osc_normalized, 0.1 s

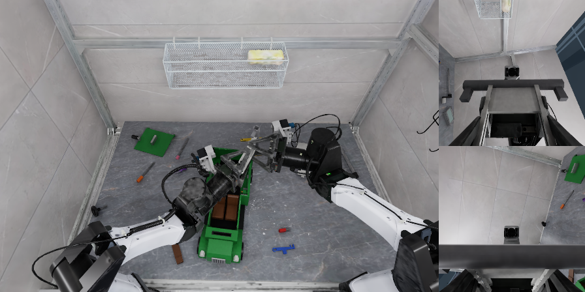R 336 -25 332, 27 96 -4, 19 -10 -98, 70. L 313 -7 326, 69 -70 21, -19 10 98, 70. Camera -111 65 899, 63 0 -78, 0 -100 0

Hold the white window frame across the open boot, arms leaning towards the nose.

[0.000, 0.000, 0.000, 0.000, 0.000, 0.000, 0.38, 0.000, 0.000, 0.000, 0.000, 0.000, 0.000, 0.37]
